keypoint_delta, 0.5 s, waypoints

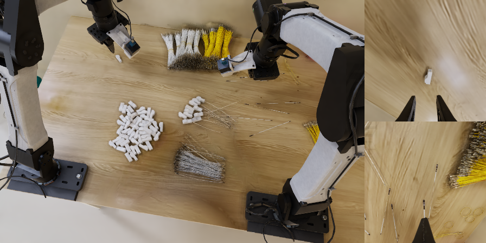R 204 633 427, -2 99 12, -12 -12 98, 0. L -203 645 538, 0 100 1, -70 1 -71, 29. Camera 704, 0 91 41, 100 0 0

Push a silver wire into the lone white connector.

R499500499500500506502500497 L499526504493499495503501497
